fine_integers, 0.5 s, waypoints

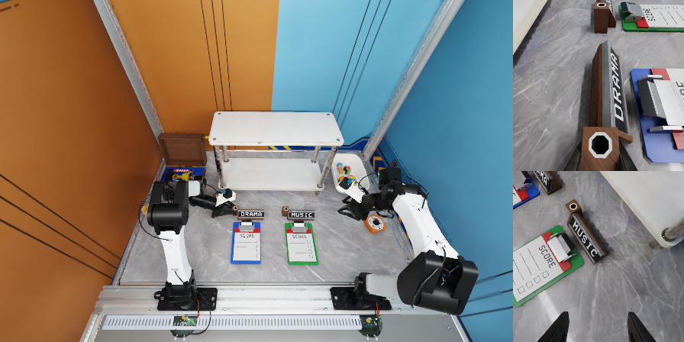R 274 -265 174, 35 50 -79, 82 -57 0, 51. L 342 164 33, -1 -87 -50, -100 0 1, 27. Camera -143 75 863, 65 -1 -76, -1 -100 1
27435,-26512,17414,-24156,-12551,-8195,5060,34248,16401,3285,15792,-15818,9080,2678

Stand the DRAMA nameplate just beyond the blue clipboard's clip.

27435,-26512,17414,-24186,-12625,-8251,5164,34248,16401,3285,15800,-15889,9145,5210
